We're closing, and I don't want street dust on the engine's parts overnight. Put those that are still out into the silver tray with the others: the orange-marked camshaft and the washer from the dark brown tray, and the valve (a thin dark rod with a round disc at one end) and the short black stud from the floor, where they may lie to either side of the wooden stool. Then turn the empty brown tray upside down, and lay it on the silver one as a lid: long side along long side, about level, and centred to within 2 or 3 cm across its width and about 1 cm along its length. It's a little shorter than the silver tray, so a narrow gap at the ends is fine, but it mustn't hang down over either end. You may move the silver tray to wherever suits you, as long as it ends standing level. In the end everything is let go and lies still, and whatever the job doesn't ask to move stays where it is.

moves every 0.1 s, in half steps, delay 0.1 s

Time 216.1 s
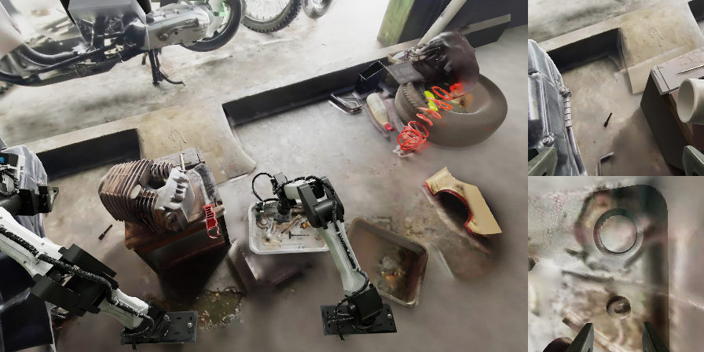C555 R516790399486599500507501600037 L354664359495565576599510498094

R543400485501504490500 L489518509466514526500
R545416481499506490500 L487512511472512524500
R555418484507508490500 L485512517472518528500
R561422484513510491500 L479514519472520532500
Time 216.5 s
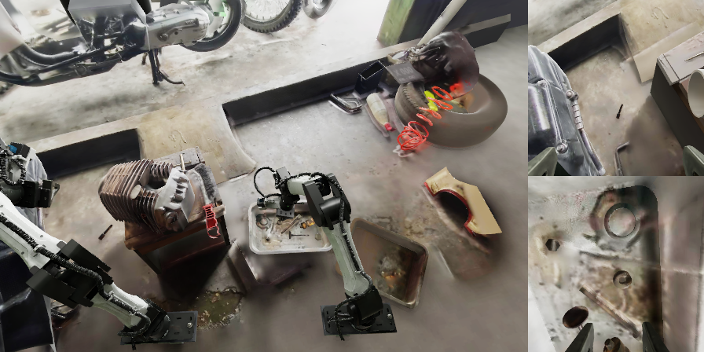C555 R519780397487599500508501600037 L353664362492572569597521489094

R574438467513512489500 L474512526472522534495
R576448475519514491500 L476518526474522532495
R576458479521514491500 L476518522476520530500
R576464477521516491500 L477516520476518528500
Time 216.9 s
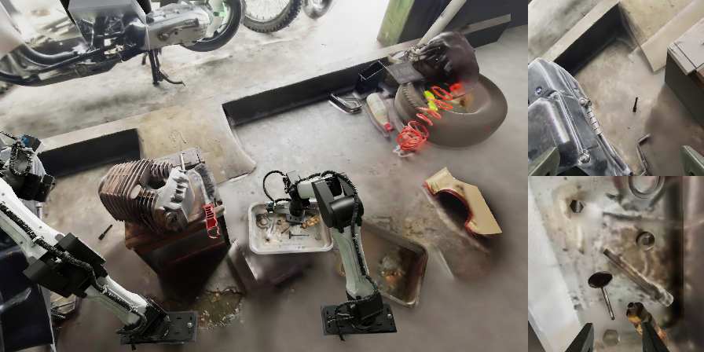C555 R532775386492600500513502599037 L350665368487577563590536475090

R574466479523516491500 L476514522478518529500
R572466479523516491500 L476516524478520529500
R554466496522512493500 L483520515483514521500
R554466496523512491500 L481520517483514521494
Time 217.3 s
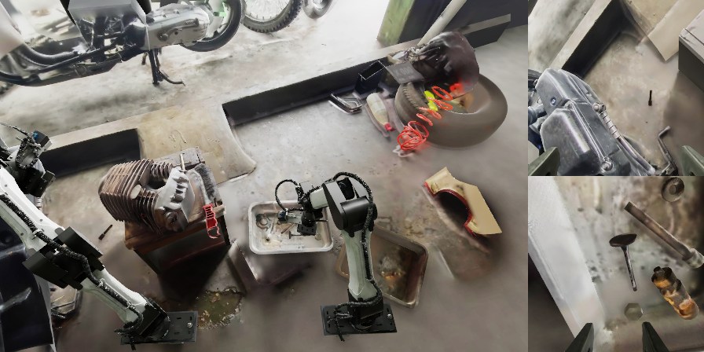C555 R542775377495600502519499598037 L347665373483579559582545464090

R561468490523512491500 L479520521482516523494
R572468475521512489500 L476520530482518527500
R561470486519510491500 L480522523482514523500
R559472488521510489500 L480522523482514523500
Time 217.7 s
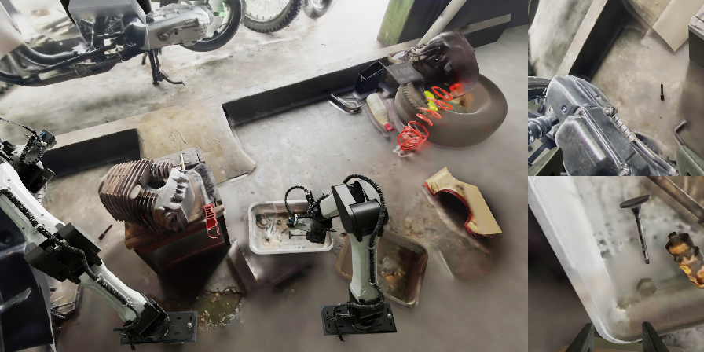C555 R550774370497600505525496597037 L345666377480579557575550457084

R561474484521508489500 L474516526484514527500
R572472471521510487500 L470516534484518531500
R561474482519508489500 L474520528484514525500
R561474484519508489500 L472524530484514525493
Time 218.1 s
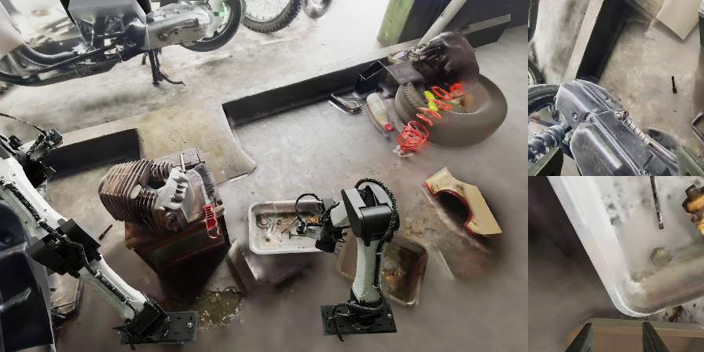C555 R558774363500600508531492595037 L343667381476580556565556448084

R561476482521508487500 L472526530484514527493
R574476469519510487500 L470526536484514531495
R562478478517506487500 L472520532486512527500
R560480478517506487500 L468526532484510527493
